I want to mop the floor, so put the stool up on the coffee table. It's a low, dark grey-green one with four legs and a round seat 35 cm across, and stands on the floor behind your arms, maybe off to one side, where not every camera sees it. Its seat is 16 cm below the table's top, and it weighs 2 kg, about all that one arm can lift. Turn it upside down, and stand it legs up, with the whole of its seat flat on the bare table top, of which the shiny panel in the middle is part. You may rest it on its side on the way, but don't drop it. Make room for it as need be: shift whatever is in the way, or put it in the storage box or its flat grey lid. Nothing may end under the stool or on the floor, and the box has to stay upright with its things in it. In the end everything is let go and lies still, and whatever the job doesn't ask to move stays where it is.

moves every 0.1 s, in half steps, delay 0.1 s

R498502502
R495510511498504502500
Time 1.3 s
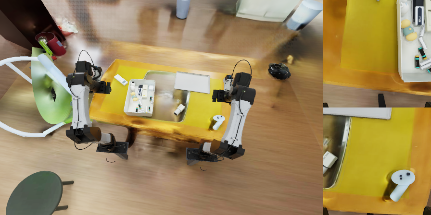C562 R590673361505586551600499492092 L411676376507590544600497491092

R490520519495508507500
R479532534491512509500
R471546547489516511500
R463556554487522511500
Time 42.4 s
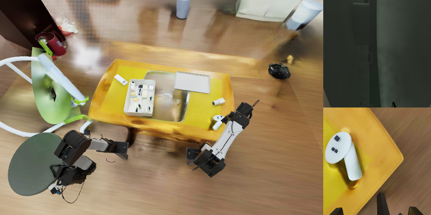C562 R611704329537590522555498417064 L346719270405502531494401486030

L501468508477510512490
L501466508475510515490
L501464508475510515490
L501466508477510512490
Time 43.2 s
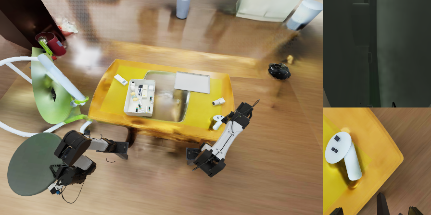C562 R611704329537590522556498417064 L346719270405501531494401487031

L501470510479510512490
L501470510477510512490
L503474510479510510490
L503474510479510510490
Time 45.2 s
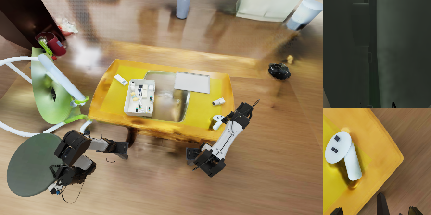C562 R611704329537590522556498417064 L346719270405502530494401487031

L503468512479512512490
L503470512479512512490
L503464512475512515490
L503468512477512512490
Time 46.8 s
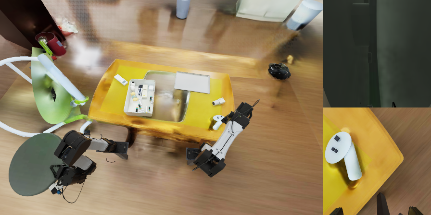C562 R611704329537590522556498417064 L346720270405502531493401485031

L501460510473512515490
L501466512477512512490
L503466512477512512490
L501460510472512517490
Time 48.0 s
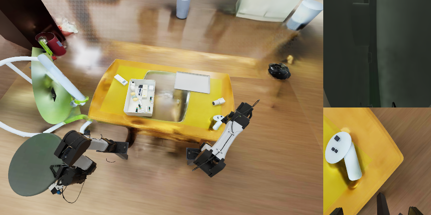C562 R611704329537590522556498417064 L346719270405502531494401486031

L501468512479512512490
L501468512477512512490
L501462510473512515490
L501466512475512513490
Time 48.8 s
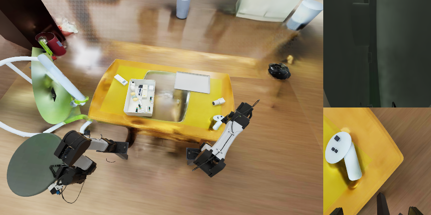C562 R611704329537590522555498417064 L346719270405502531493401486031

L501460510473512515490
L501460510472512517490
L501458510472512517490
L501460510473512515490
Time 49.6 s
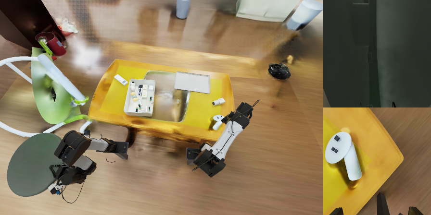C562 R611704329537590522555498417064 L346719270405502530494401486031

L501462510473512515490
L501462510473512515490
L501458510472512517490
L501460510473512515490
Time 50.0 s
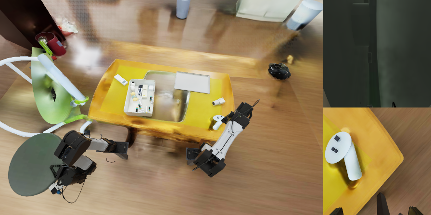C562 R611704329537590522556498417064 L346720270405502531493401485031

L501462510473512515490
L501464510475512513490
L501460510473512515490
L501458510472512517490
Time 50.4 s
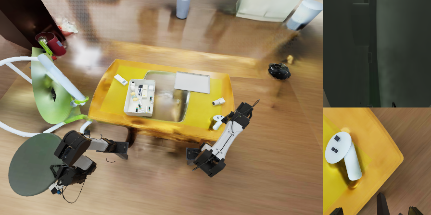C562 R611704329537590522556498417064 L346720270405503531492402484031

L501456510470512517490
L501460510473512515490
L501464512477512512490
L501458510473512515490
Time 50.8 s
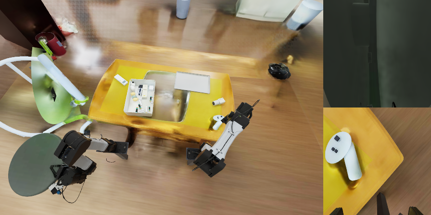C562 R611704329537590522556498417064 L346720270405502530493401485031

L501458510472512517490
L501456510472514517490
L501458512474514517490
L503464512477514512490
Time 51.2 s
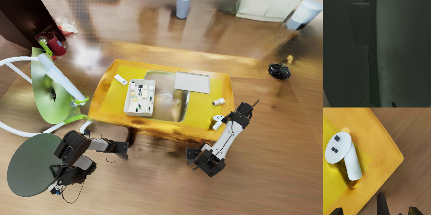C562 R611704329537590522556498417064 L346719270405502530494401487031

L503464512477514512490
L501464512475514513490
L501454512470514517490
L501454510470514519490
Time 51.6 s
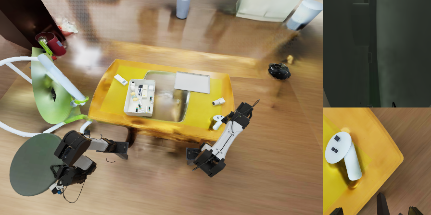C562 R611704329537590522556498417064 L346721270405503530492402483031

L501452512470514519490
L501442512458514522490
L503438514452514523490
L503436512452514523490
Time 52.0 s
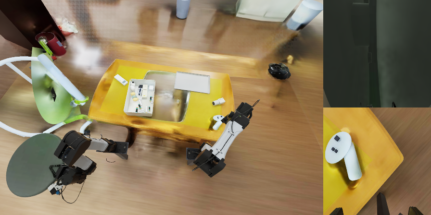C562 R611704329537590522556498417064 L346719270405502530494401487031

L501430512450514525490
L501436512454514525490
L501444510462514520490
L501448510466514518490
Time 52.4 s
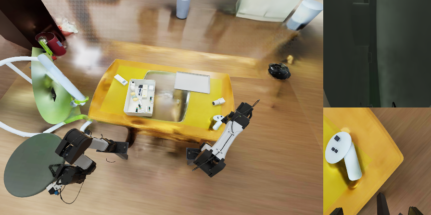C562 R611704329537590522556498417064 L346717270405501531497400494031

L501452510468512517490
L501446508464512520490
L501446506464512520490
L501452508468512517490
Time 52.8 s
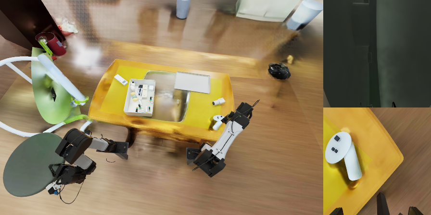C562 R611704329537590522556498417064 L346717270405501531497400495031

L501452508468512517490
L501452506468510517490
L498452504468510517490
L498452504468508517490
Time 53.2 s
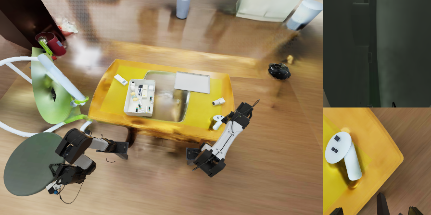C562 R611704329537590522556498417064 L346717271405501532497400495031

L498452504468508517490
L498452504468508517490
L498452504468508517490
L498452504468508517490
L498454504471508515490
L498464500477508512490
L498476496483504508490
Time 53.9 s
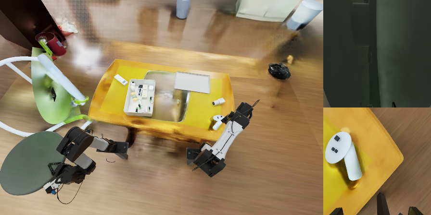C562 R611704329537590522556498417064 L346713272406499535502400503031

L495488490490498505490
L492492485494494503490
L490492479494490503490
L490494477498488502490
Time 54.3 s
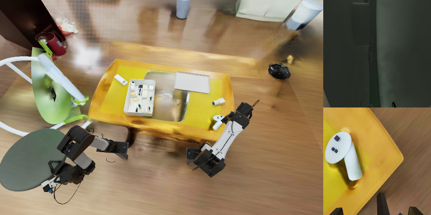C562 R611704329537590522556498417064 L347711274409499541505400507031

L489492475496486502490
L489494475496486502490
L489498475500486500490
L489498475498486500490
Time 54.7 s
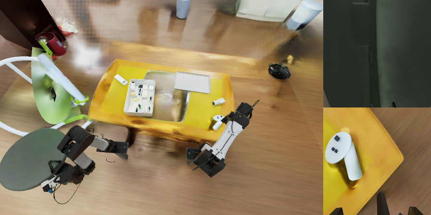C562 R611704329537590522556498417064 L347711274409498542505400508031

L489498473498486502490
L487494473496486502490
L487496473498486502490
L489504473504484498490
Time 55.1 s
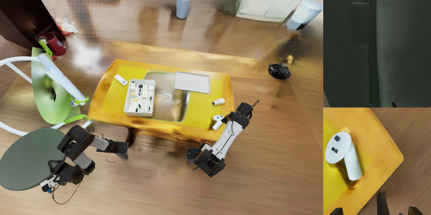C562 R611704329537590522556498417064 L347710275410498543507401510031

L489504473502484500490
L487502473502484500490
L487500471500484500490
L487504471504482498490
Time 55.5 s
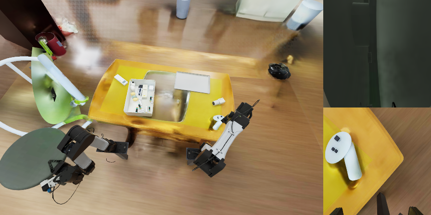C562 R611704329537590522556498417064 L348710275410498544507401509031

L487504471502482500490
L487498471496482502490
L487498471496482502490
L487504471502482500490
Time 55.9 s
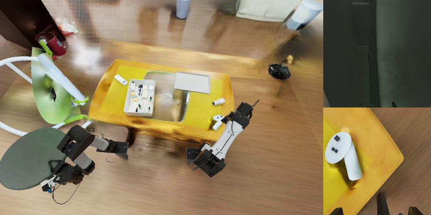C562 R611704329537590522556498417064 L348710275410498544506401509031

L487504471502482500490
L479512470506480495490
L469522469507478493490
L452538463509472489490
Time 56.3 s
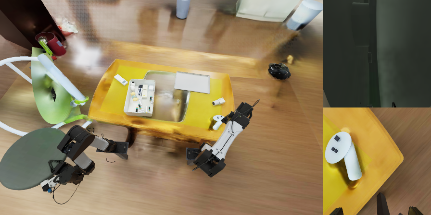C562 R611704329537590522556498417064 L347711275410499543505400506031

L440546460501470486490
L429564455500470478490
L427574451495470472490
L429570455485476475490
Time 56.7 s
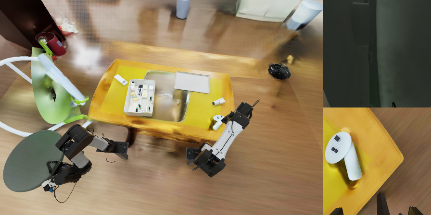C562 R611704329537590522556498417064 L340720274406507535491400498031

L432562465477488474490
L433552479475502476490
L443524498477514488490
L443510516479528490490
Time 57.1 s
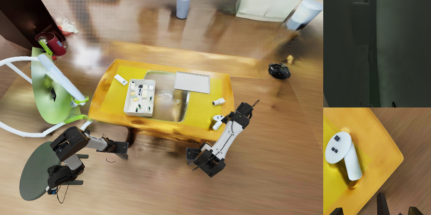C562 R611704329537590522556498417064 L333738267409537517462407497031

L436498527485538490490
L423478532485548491490
L415462531487552493490
L411434529488554497490
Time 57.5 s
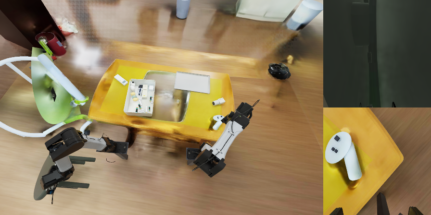C562 R611704329537590522556498417064 L330749267424562519438422505031

L406414524488554501490
L412394523486556505490
L420386526488556505490
L437388533488554505490
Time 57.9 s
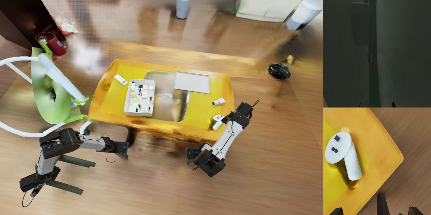C562 R611704329537590522556498417064 L324744269444578526426438525031

L452398537490554503490
L468418538488552501490
L482434536488550497490
L495446531485548493490
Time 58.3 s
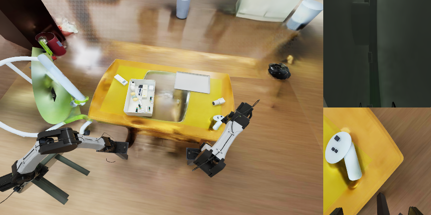C562 R611704329537590522556498417064 L320731271458586529430449549030

L506452521485546490490
L514454515483544488490
L519456508481544488490
L523456504480544486490
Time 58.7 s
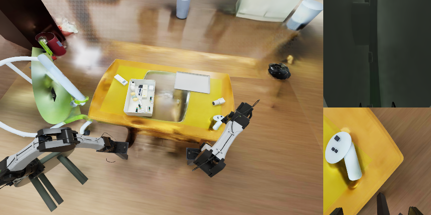C562 R611704329537590522556498417064 L324725273473593527438462569030

L528458501480546482490
L534460498480546480490
L540466496477546476490
L544470493477546474490
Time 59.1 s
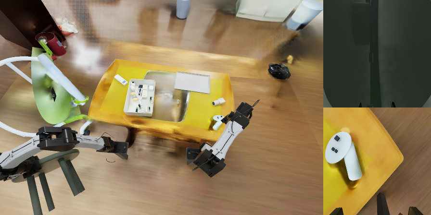C562 R611704329537590522556498417064 L329718272486597520453475585030

L545472491477546472490
L545472485477548472490
L544472479475550472490
L540474478473552475490
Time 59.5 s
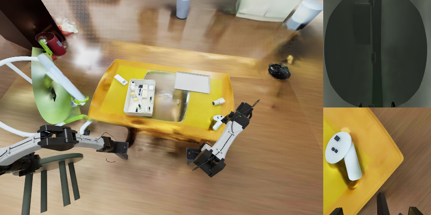C562 R611704329537590522556498417064 L333713272496599515473485595030

L536476480473552475490
L529478485474554479490
L521480488476554480490
L515476490476556484490
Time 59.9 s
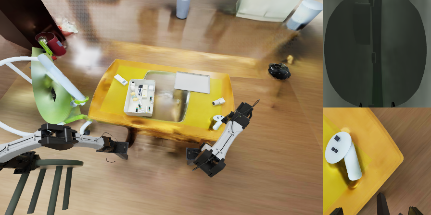C562 R611704329537590522556498417064 L334709272501600508498492600030

L513470491476556486490
L513464491473554489490
L515458490471554491490
L519450492469552493490
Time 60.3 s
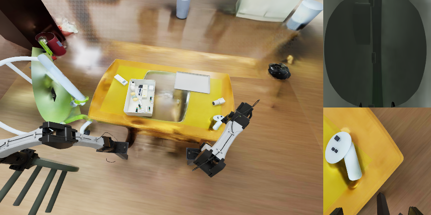C562 R611704329537590522556498417064 L331706275499600504526496596030

L521438494468552497490
L524426496466552502490
L526414497466552505490
L530402501465550512490
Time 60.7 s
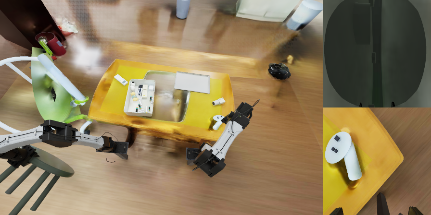C562 R611704329537590522556498417064 L329704279499600501552500585030

L532392503463550516490
L535390506464550518490
L533396509463550516490
L533406511465548514490
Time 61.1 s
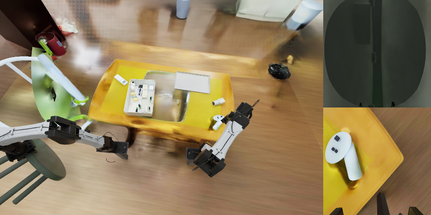C562 R611704329537590522556498417064 L329696284491599497573509567030

L533412513467548513490
L534416519471548515490
L535418523474548517490
L535420531478548518490
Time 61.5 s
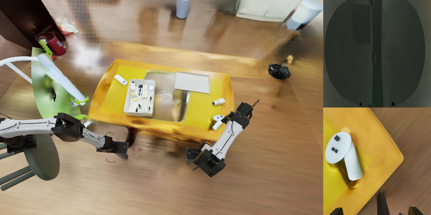C562 R611704329537590522556498417064 L331690291485599495588516544030

L538426532480546518490
L534440521483532514490
L534450519487526511490
L532460515489520511490
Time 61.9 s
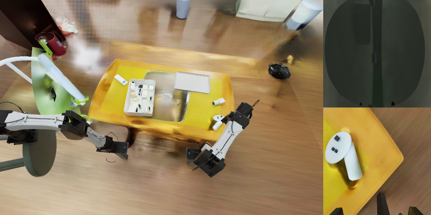C562 R611704329537590522556498417064 L333683299477597497595523520030

L529462513489518511490
L529464511489516511490
L527468509491512509490
L525474507493510509490
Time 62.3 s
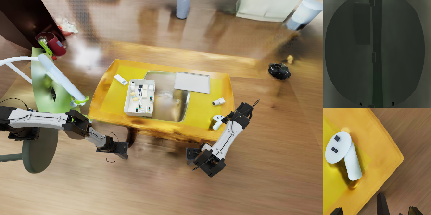C562 R611704329537590522556498417064 L335680302474597499596526508030

L525476507495508507490
L525478507495508507490
L525476509495508509490
L525476505495504509490
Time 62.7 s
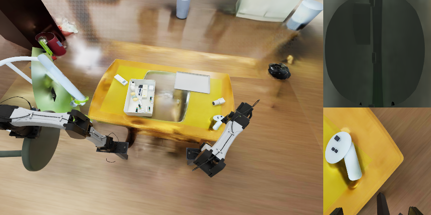C562 R611704329537590522556498417064 L336680304474596501596526501030

L520476502495500509490
L516476498497498508490
L516478494497496506490
L516480494495496507490
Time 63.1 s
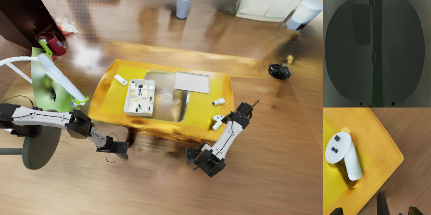C562 R611704329537590522556498417064 L337679306473596501596527498030

L514480495497494506490
L516480494497494506490
L516480494497494506490
L516480494497494506490
L514480495497494506490
L514480495497494506490
L514480495497494506490
L512482495497494506490
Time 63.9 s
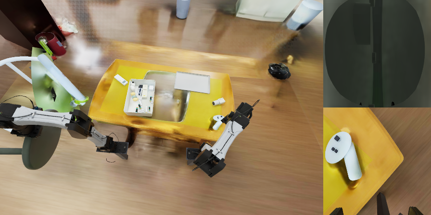C562 R611704329537590522556498417064 L337679306472596501596528497030

L511484493496494504490
L511484493496494504490
L512484495496494504490
L512484495496494504490
L511484493496494504490
L511484493496494504490
L509484493497494506490
L509484493497494506490
L509484493496494504490
L509486493496494504490
L509486493496494504490
L509486493496494504490
L509486493496494504490
L509486493496494504490
L509486493496494504490
L509486493496494504490
L507490493496494504490
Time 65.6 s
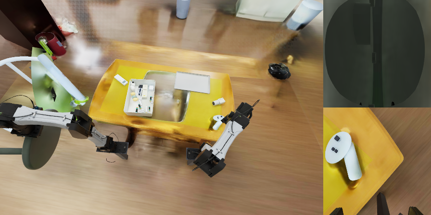C562 R611704329537590522556498417064 L338678306471596501596529498030

L502494496
hold
L496502498
L496502498
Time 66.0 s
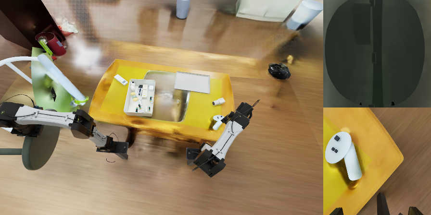C562 R611704329537590522556498417064 L339676305470595500595530499030

L496502498
L496502496
L496502496
L496502496
L496502496
L496504496
L496502496
L483498512499504506490
L469494527497510512490
L455488551500518520490
L447484568503522526490
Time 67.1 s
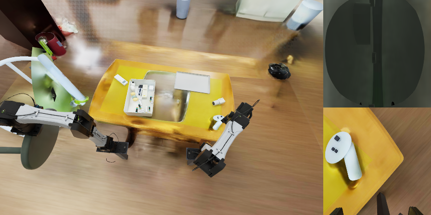C562 R611704329537590522556498417064 L337676307467594499594533496030

L449484572504522524490
L457482575506522523490
L464480576506522521490
L461478574504522524490
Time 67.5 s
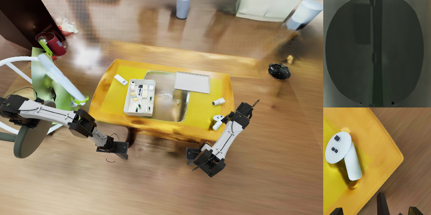C562 R611704329537590522556498417064 L330673319455589506588545484030

L466470580507522525490
L466466584509522527490
L468464584509522527490
L477464587509522527490
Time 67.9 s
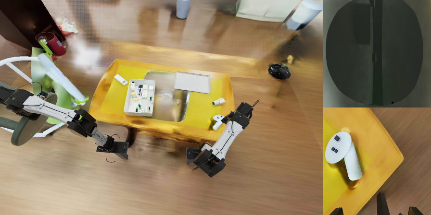C562 R611704329537590522556498417064 L327671332448584514580554475030

L483464588511522525490
L487462588511522525490
L495458589513522525490
L499456589513522525490
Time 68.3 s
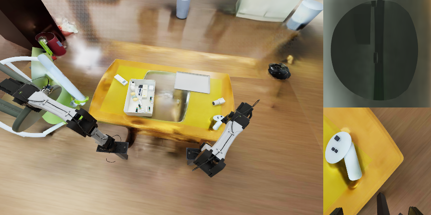C562 R611704329537590522556498417064 L327670347445580524572560466030

L501454586513522525490
L507446588515522525490
L509444588517522526490
L511444587517522526490
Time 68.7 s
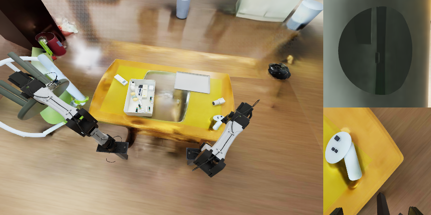C562 R611704329537590522556498417064 L331669360445577534564564458030

L517444587519522524490
L525442584518522522490
L527442584518522522490
L529440583520522522490
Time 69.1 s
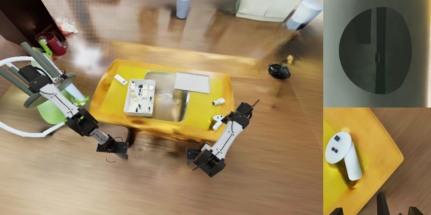C562 R611704329537590522556498417064 L337668373447573543555568452030

L533438583522522522490
L533438581522522522490
L538438578522522520490
L544436576524522520490
